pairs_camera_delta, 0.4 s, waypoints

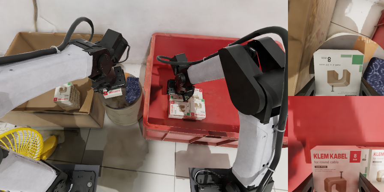R 159 -22 748, 4 17 98, 100 7 -5, 65. L -122 -41 582, -5 17 98, 97 -22 9, 65. Camera 730, 0 -43 -90

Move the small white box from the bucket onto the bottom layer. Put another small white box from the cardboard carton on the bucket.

R: position x=-1 y=+6 z=+0 rotation rx=-1.1 ry=-0.6 rz=+0.1 grip=-12 | L: position x=+1 y=+6 z=+8 rotation rx=-1.6 ry=-0.3 rz=+0.7 grip=-11
